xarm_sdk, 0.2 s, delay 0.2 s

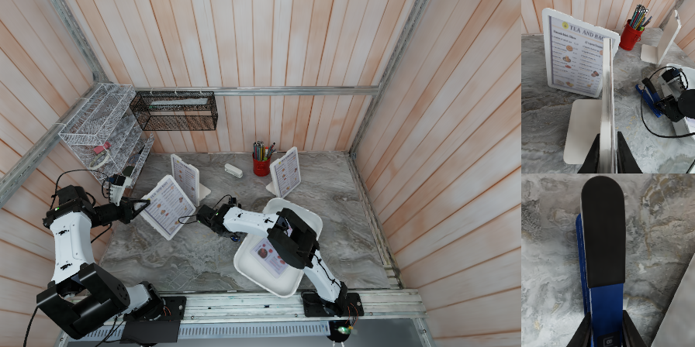R 276 37 45, 41 -13 -90, -7 -99 11, 28. L 282 336 243, 64 -57 -51, -49 -82 29, 15. Camera -119 -61 883, 63 0 -77, -2 -100 -1
right.set_servo_cartesian([276.0, 37.3, 45.0, 172.9, -24.2, -0.9])
right.set_gripper_position(248)
left.set_servo_cartesian([282.5, 335.8, 243.5, 150.5, -53.8, -6.5])
left.set_gripper_position(132)

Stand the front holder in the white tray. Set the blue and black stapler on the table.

right.set_servo_cartesian([278.5, 37.9, 38.1, 171.8, -25.0, 0.0])
right.set_gripper_position(0)
left.set_servo_cartesian([282.6, 335.9, 243.5, 150.5, -53.8, -6.5])
left.set_gripper_position(0)
